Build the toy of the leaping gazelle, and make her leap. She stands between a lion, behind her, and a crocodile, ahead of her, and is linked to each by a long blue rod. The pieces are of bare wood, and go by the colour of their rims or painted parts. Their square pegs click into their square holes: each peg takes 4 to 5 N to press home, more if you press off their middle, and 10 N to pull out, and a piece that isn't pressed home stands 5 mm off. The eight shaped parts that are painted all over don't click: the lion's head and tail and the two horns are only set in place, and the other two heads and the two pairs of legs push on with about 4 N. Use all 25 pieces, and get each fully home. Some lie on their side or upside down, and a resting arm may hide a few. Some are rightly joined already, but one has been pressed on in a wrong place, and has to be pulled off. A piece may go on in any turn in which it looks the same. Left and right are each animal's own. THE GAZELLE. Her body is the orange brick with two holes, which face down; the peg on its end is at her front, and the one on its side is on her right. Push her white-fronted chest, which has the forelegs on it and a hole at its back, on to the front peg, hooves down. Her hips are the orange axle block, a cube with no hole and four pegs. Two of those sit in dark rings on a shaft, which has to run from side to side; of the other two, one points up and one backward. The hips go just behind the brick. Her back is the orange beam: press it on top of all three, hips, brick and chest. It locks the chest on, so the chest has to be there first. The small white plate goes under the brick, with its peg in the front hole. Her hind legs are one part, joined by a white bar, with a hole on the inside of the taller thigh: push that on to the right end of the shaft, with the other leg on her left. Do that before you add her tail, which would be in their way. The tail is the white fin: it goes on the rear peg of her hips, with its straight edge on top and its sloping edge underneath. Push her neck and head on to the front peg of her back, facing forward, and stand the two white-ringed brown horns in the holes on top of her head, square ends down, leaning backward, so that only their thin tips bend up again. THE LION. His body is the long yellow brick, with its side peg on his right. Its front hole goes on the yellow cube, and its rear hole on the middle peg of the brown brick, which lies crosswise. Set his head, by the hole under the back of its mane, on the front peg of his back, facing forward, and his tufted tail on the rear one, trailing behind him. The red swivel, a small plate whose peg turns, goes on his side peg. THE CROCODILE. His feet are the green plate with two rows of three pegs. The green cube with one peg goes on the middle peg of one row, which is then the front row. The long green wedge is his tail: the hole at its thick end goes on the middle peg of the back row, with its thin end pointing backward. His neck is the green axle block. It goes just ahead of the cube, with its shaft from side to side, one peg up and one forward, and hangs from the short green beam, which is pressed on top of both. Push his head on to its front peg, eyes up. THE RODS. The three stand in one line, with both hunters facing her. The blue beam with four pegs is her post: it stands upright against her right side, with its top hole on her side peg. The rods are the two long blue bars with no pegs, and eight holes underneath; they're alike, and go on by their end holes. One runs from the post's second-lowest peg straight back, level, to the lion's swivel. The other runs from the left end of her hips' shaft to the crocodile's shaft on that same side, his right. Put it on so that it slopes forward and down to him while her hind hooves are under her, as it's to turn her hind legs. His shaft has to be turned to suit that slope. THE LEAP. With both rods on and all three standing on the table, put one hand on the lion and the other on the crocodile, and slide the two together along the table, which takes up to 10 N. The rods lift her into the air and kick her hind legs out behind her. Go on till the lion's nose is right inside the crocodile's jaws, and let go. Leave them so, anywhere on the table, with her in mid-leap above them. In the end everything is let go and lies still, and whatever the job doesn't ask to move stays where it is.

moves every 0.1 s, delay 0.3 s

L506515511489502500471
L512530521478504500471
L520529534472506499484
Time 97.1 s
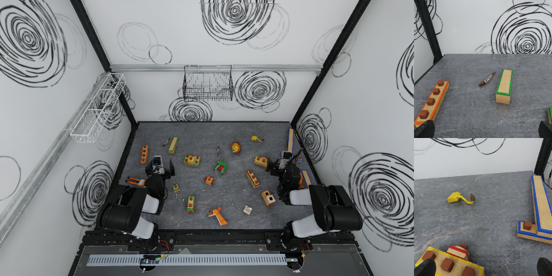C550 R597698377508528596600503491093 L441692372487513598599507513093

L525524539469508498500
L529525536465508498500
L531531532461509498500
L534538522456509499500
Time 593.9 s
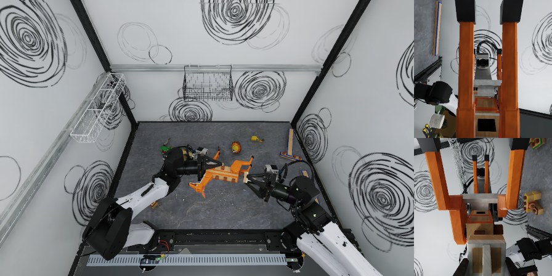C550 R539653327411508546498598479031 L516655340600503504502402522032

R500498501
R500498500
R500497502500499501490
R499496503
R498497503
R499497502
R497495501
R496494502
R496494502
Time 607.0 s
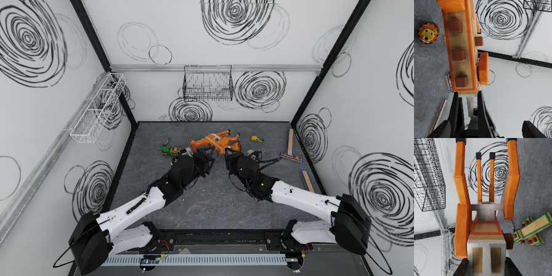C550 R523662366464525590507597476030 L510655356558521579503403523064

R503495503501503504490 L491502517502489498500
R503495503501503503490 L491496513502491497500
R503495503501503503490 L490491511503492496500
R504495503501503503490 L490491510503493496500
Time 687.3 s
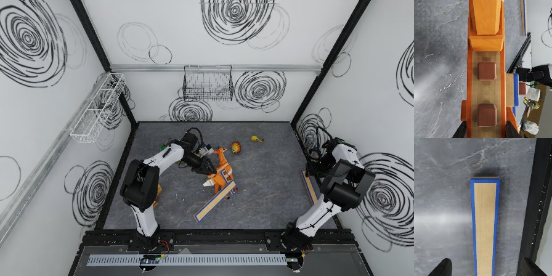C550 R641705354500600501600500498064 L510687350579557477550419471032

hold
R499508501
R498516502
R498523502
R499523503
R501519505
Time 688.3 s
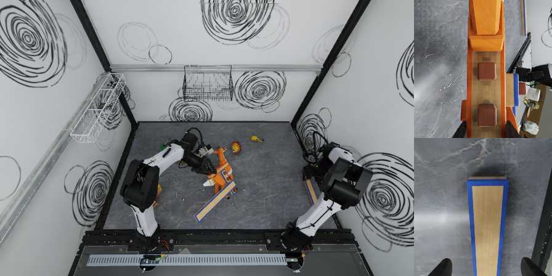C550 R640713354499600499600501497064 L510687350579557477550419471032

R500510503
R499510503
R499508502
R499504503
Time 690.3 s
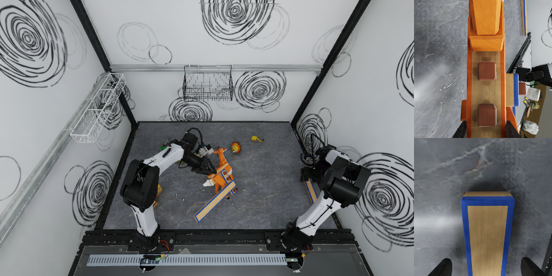C550 R640719355500600501600500498064 L510688350579557477550419472032

R500500500500500500487
R500500500500500500488
R500500500500500500488
hold
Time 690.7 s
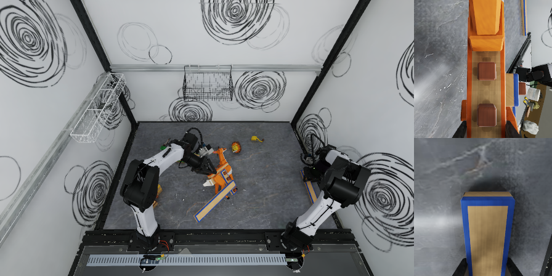C550 R640719355500600501600500498031 L510688350579557477550419472032

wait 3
R498491497499500501490 L498492505505499500490
R496481494497500502490 L497484510510497500490
R492472499498500501490 L494472515516496499490
R490464507 L492465519520495499490
R481469518502499499490 L491465521521494500490
R473474524503498498490 L490468523520493501490
R471481522503498499490 L491473523518493501490
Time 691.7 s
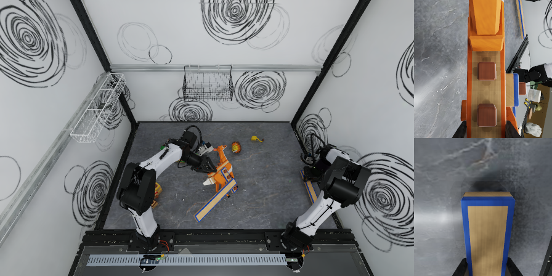C550 R638716355498600498600502498031 L509680351581556483548420464032

R468484522502498499490 L492473523518493501490
R468486522503499499490 L492472523518493501490
R466489523502498499490 L492469523519493500490
R474492516 L493473522516493500490
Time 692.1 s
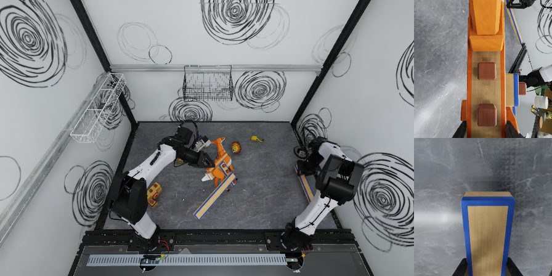C550 R629712362499600499600501503031 L507672352582556494548424456032

R474494515501499500490 L493472522517493500490
R471495514501499500490 L492470523517493500490
R464496516501498500490 L491466523519492500490
R470495514 L493469522518493500490
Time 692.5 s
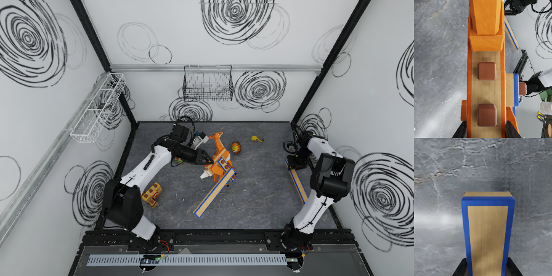C550 R618710369500600500600500508031 L505666353583555501549428451032

R470495512501498500490 L493467522518493500490
R469495511501498500490 L492466522519492499490
R463495512501497500490 L490463522520492499490
R469495510 L491467521518492499490
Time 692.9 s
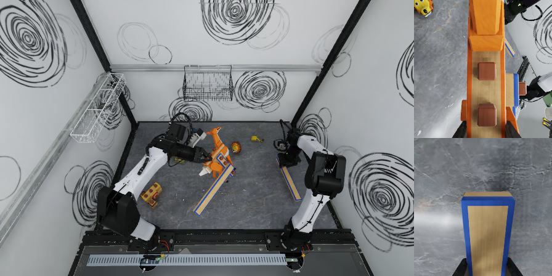C550 R607711373500600500599500513031 L504660354584554509549432446032

R468496508501498500490 L491467520518492499490
R467496507501499500490 L491466520518492500490
R462495507501498500490 L490462521520491499490
R468495506 L491465521519491499490
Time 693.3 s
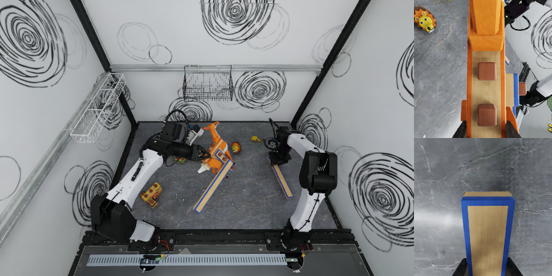C550 R596711376500600500598500518031 L502654354585551515550436442032

R468495504501498500490 L491462520519491499490
R467496502500498500490 L490461519519491499490
R462496502500498500490 L488459519520490499490
R469496502 L489462520519491499490
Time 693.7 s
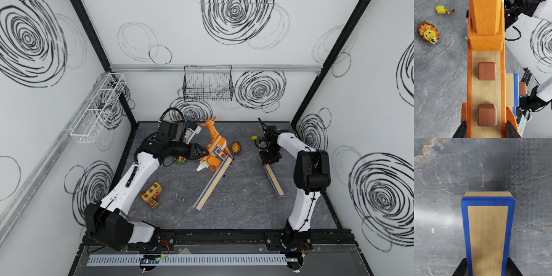C550 R583711377500600500597500522031 L500648354585548523550440438032

R468496500501498501490 L489460519520491499490
R467495498501498501490 L489458518520490498490
R461495497501498501490 L487456517521490498490
R467496499 L489459517520490498490
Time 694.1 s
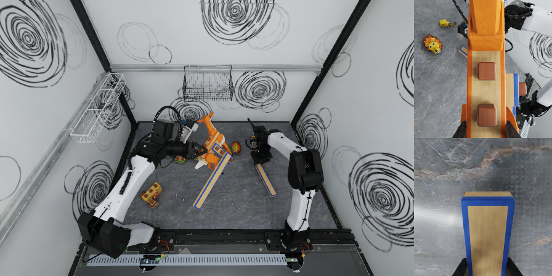C550 R572712377500600500596500527031 L498642354585545529552444435032

R467496496501498500490 L488458517520490498490
R467496494500498500490 L488457516520490498490
R462496492501498501490 L486454515521489498490
R469496494 L488457516520490498490
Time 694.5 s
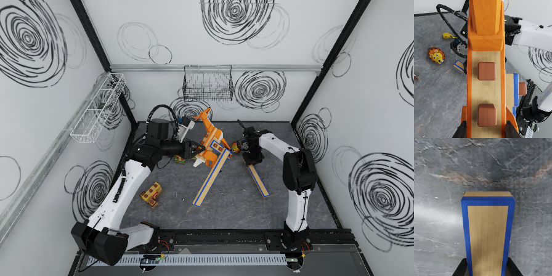C550 R561712376500600500595500531031 L496637353585541534552448432032

R469496492501498501490 L487455515521489498490
R468496492501498501490 L487454514521489497490
R462497490501498501490 L485452513521488497490
R469496491 L486455514520489497490
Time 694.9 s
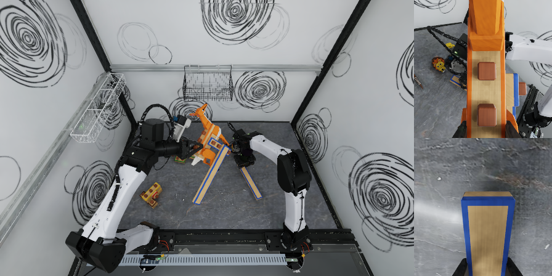C550 R549712372500600500593500535031 L494630351584536540554453430032

R469496488500498501490 L486455513520489497490
R469496486500498500490 L486454512520489497490
R465496484501497501490 L484452510521488497490
R471497487 L486455511520489497490
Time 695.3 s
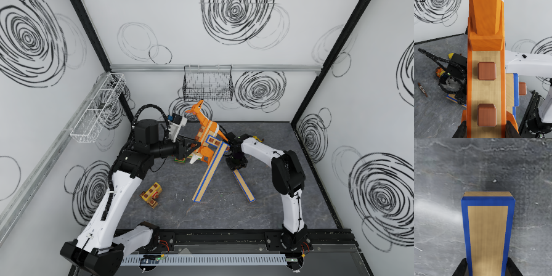C550 R537713368500600500592500540031 L492625349584531545555458428032

R471498485501498501490 L486455510520489497490
R473498489501498501490 L487457511519489497490
R473498490502498502490 L486458512518489497490
R476498491502498502490 L487459512517489497490
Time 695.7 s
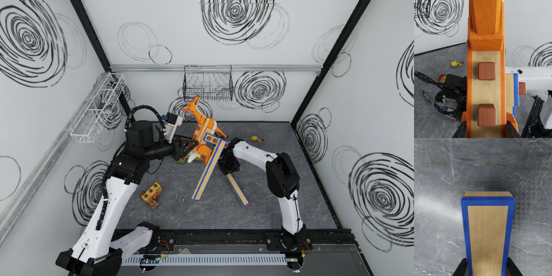C550 R528713362500600500590500544031 L490620347583527549556461427032

R481501493502498502490 L488463514516490497490
R485504498502499502490 L490467515515491498490
R488506501 L491470516514491498490
R490506501502499502490 L492471516513491498490
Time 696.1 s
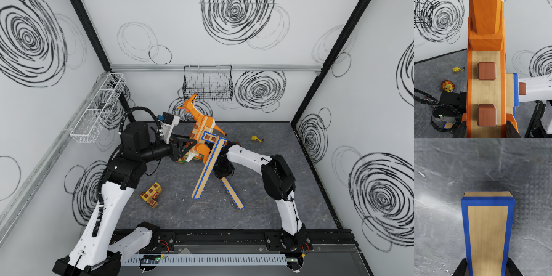C550 R520714357500600500588500547031 L489616345582523552557464426032

R493504501 L492471516513492498490
R496504501501499501490 L492471516513492498490
R499506500 L492471516513492498490
R501507500499500499490 L492471516513492498490
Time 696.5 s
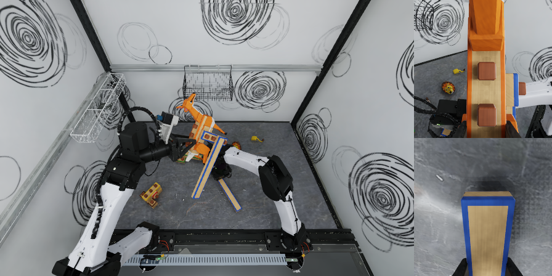C550 R517716357498600502588501548031 L488616345582522553557465426032

R502509499 L492471516513492498490
R501507499 L493473515512492498490
R500504500 L495480513510494499490
L497488510507496499490
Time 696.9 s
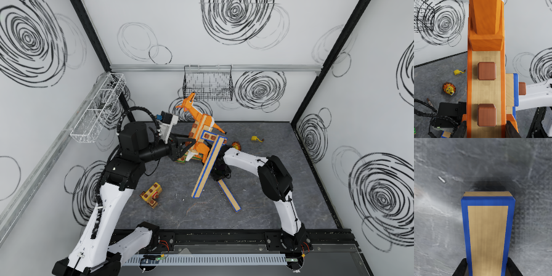C550 R517718357499600501588500548031 L488614346581521555558467426032

L498492508505497499490
L499493507504498499490
L499493507504498500490
L499494506504498500490
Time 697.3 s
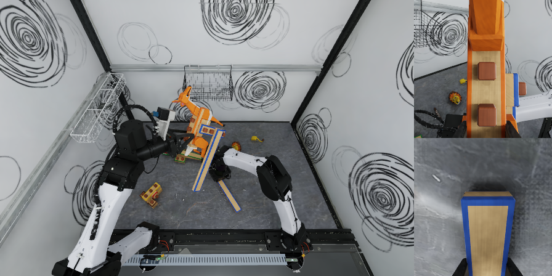C550 R518718356499600501588500548031 L487610348579517558561470426032

L499493506504498500490
L499493505504498499490
L499493505504498499490
L499493505504498500490
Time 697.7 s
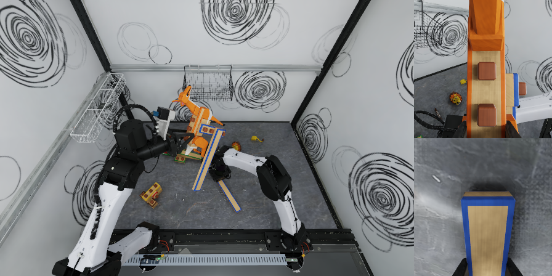C550 R518719356499600501588500548031 L487610348579517559561470427032

L499493505504498500490
L499493505504498500490
L499493505504499499490
L499494505504499499490
L500494504504499499490
L500495504503499500490
L500496504
L500496503
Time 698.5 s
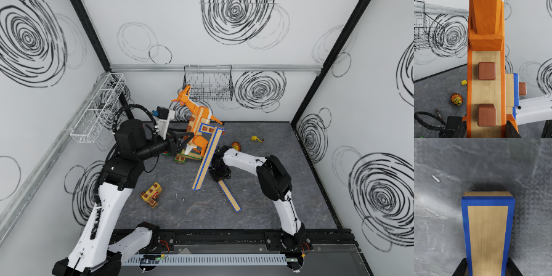C550 R518719356499600501588500548031 L486610348579516559561470427032

L500496503
L500496503
L500496503
L500496503
L500496503
L500496503
L500496503
L500496502
L500497502
L500497502
L500497502
R500499500500500500534 L500497502
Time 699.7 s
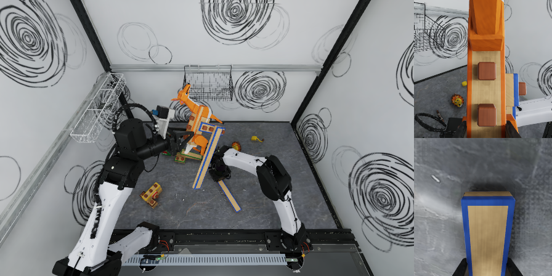C550 R518719356499600501588500548031 L486609349578516560562471427032

R500499500500500500534 L500497502
R500499500500500500523 L500497502
R500497500 L500497501
R499496501 L500497501
R500496501 L500498501
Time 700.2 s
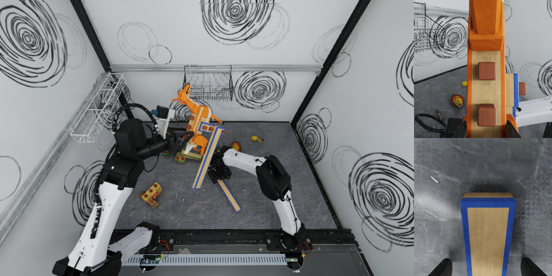C550 R518719356500600500588500548063 L486609349578516560562471427032

R502488499 L500497498491500496490
R505481497500500498500 L499495496481500493490
R501470502506499498500 L498487495475499489490
R496461508513498499500 L497485493471499487490
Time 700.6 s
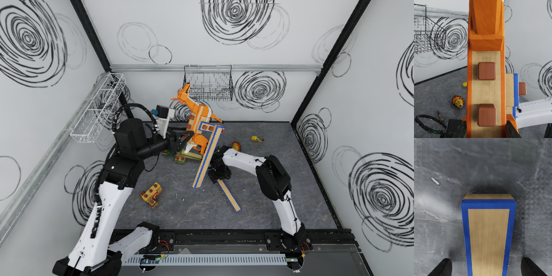C550 R517719357499600501588500548064 L486609349578516560562471427032

R486453509525495500500 L497486491470499486490
R478443509535492501500 L497488491468500486490
R470431505543491505500 L497491490468499486490
R468427501547492507500 L498494489467499485490
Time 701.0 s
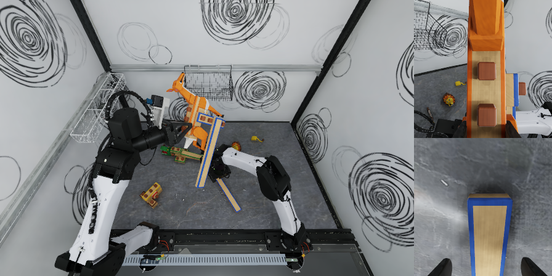C550 R516715357503600507586494550064 L485598350578517560560452436032

R472424495547495510500 L498498488467499485490
R474421493547498513500 L498499487466499485490
R480416487545501517473 L498501488467499485490
R485412483543503520473 L498503489468499486490
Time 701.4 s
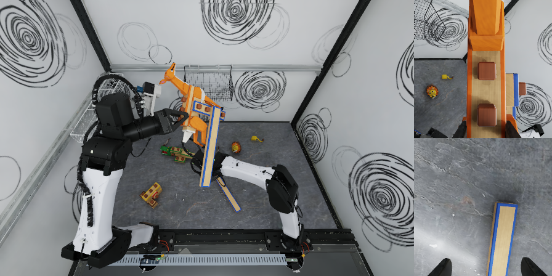C550 R504698353496589545578475557064 L483589349579520558554432451032

R493411479539505523485 L499509495471498488490
R498413476536506525500 L499512502474497490490
R503427481528506523500 L503523513477497494490
R504441485522504521500 L506531521479497497490
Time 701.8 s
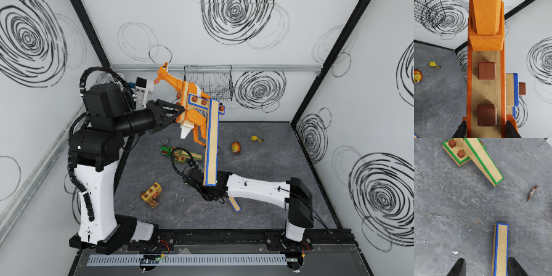C550 R496678344482565574578464551038 L481583347579522557546417468032

R506463501514505515500 L508540527479496499490
R507479512509505510500 L510545530479495501490
R508485514506505506500 L512547530480495502490
R510487511505504504500 L512545530483495502490
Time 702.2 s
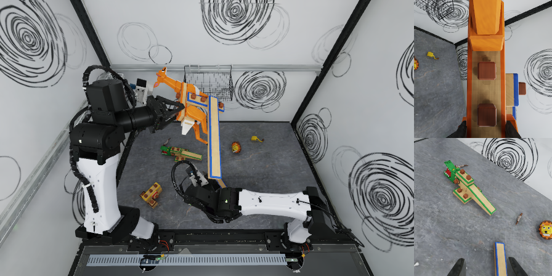C550 R493664336472543586583467544038 L482587351578528557543411484032

R509487508504504504500 L511545528484495503490
R509488506504503503500 L511544526485495503490
R509488506504503504500 L512544524486495503490
R509488506504503504500 L513546522486496504490
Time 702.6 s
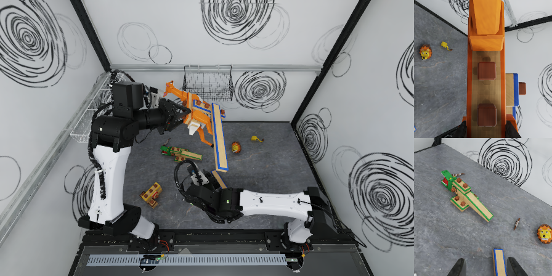C550 R493663338473541587585467542038 L485600360574540555547412502032

R509488506503503504500 L513548519486496504490
R509486506503504504500 L513548518487496505490
R509486506503504504500 L513550515487495505490
R509486506503504504500 L514550514487495505490
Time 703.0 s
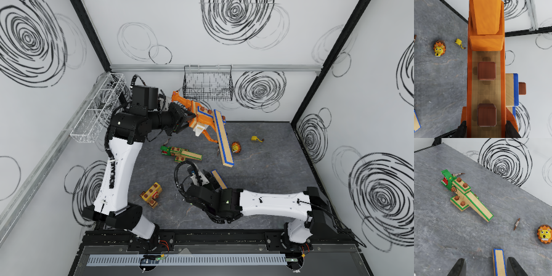C550 R493664338473541587585467542038 L488611365570548553550414513032

R509486506503504504500 L513550512487495506490
R509486506503504504500 L512551511488495506490
R509486506503503504500 L511552508488495507490
R508486505503503504500 L511553506488495507490
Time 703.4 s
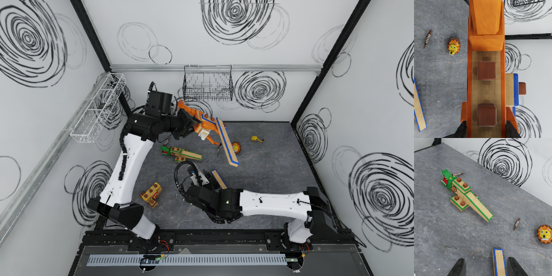C550 R493664338473541587585467542038 L492624370564558550554419524032

R506488503502502504500 L511553503488495507490
R505491502502501503500 L510554502488495508490
R504493501502501503500 L509555499488495508490
R504493501501501503500 L508555498489495509490
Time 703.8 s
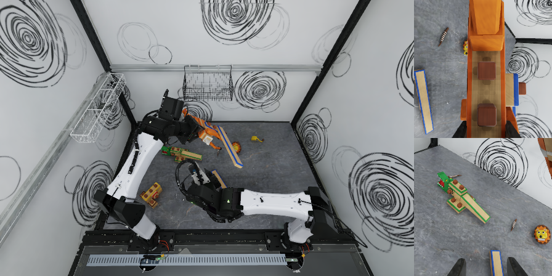C550 R494662339474539588586467540038 L496639373557568547559427534032

R504493501 L507556495489495510490
R504493501 L505556493489495511490
R504493501 L499554487488497514490
R504493501 L494552482488499517490
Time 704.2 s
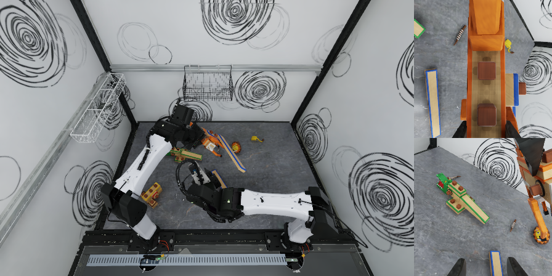C550 R494662339474539589586467539038 L499652373549576543563435542032

R504493501 L483537479489504520490
R503494501 L474524475488508524490
R502496501 L467516473488512523490
L465509472488515521490
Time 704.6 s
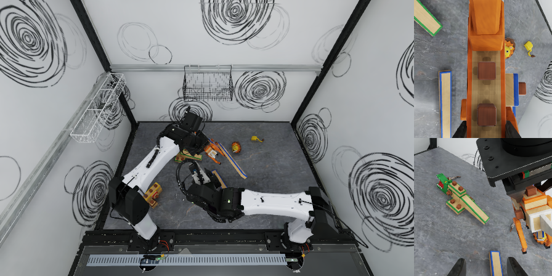C550 R495661339474538589586468539038 L500663371540583540569444546032

L464510472488513517490
L464514474488510515490
L474516477489507511490
L483514479490505509490
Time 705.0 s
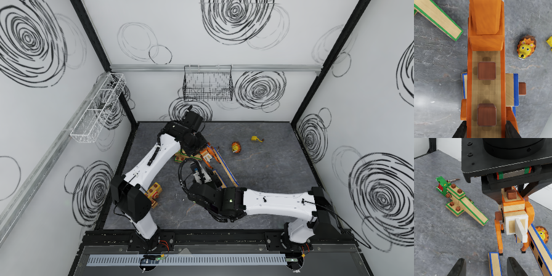C550 R495660339474538589587469539038 L493663369530589534581457539032

L489512481491504506490
L491511482491502506490
L491511483491502505490
L491511483491501505490
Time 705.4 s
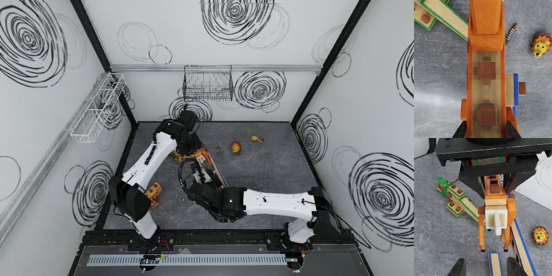C550 R495660339474537589587469539038 L488664368527591531585463537032

L492510484492501505490
L492510484492501504490
L492510484492501504490
L492510484492501504490
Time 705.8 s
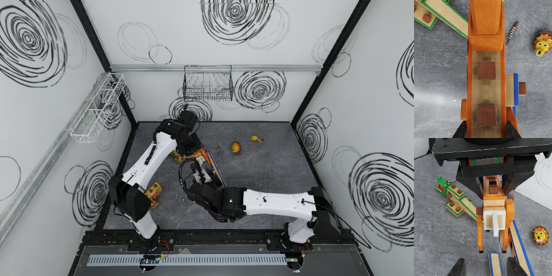C550 R495660339474537589587469538038 L488664367526592530586463536032

L492510484492501504490
L492510484492501504490
L492510485492501504490
L494509487493500504490
L495507491495500503490
L497506493496500502490
L498505495497500502490
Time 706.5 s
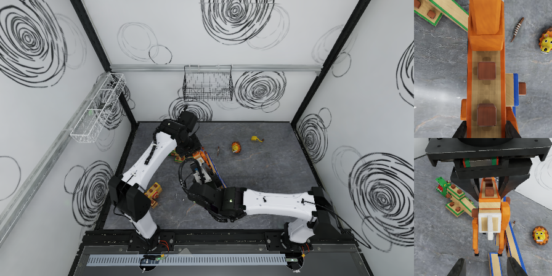C550 R495660339474537589587469538038 L487665365524593527587467537032

L498505495497500502490
L498505495497500502490
L498505495497500502490
L498505495497500501490
L498505496
L498504496
L498504496
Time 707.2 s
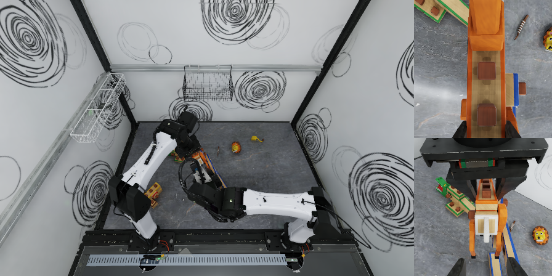C550 R495660339474537589587469538038 L487665364524594526587467537032

L498504496
L499504497
L499504497
R498502504 L498504497
R495504509500500501500 L498504497
R492506514 L499504497
R489510516 L499504497
R489511510 L499504497
R488511508499497499500 L499504497
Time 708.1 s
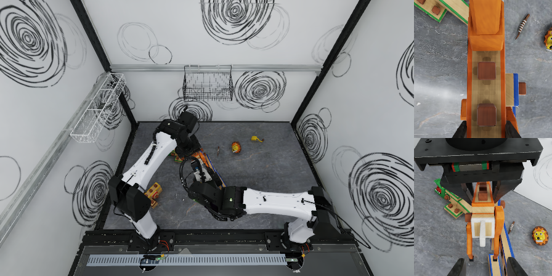C550 R496659342475536590588471536038 L486665364524594525587468537032

R488509506499496500500 L499504497
R488509508499496500500 L499504497
R489510507499496499500 L499504498
R489510506499496499500 L499503498
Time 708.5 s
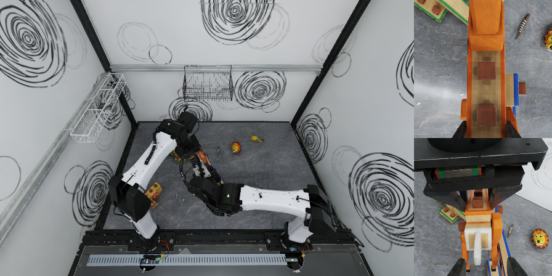C550 R495661346476535591589471535038 L486665364524594525587468537032

R488510505498496498500 L499503499
R488510505498496498500 L499503499
R489509505498496498500 L499503499
R489505502499496500500 L499503499
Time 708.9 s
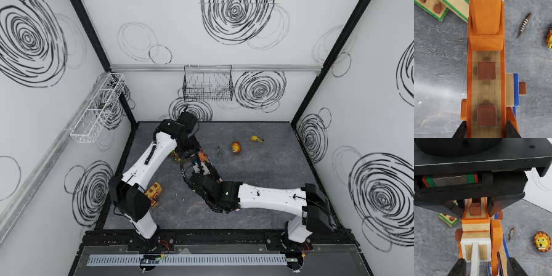C550 R494662349476535591589471535038 L486666364523594525587469538032

R490502500499496500500 L499503499
R490501499499496500500 L499503499
R491502498499496500500 L499503499
R491502498499496500500 L500502499
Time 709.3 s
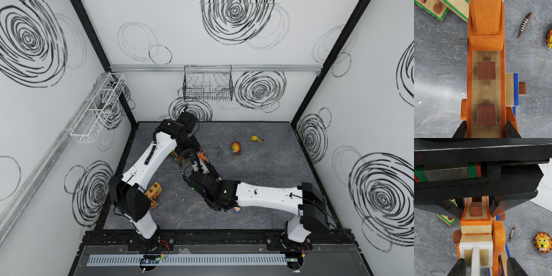C550 R494664350477536590589470535038 L486666364523594524587469538032

R492503498499497500500
R492503498499497499500
R492503498499497499500
R492503498499497499500
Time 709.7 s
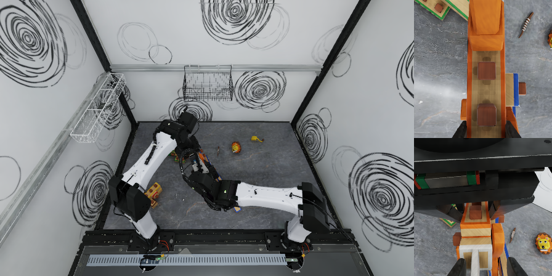C550 R493663350476535590589471535038 L486666363523594524587469538032

R492503498499497499500
R492503498499497499500
R492503498499497499500
R493503498499497500500
R494500498
R495497499
R496496499
R497496499
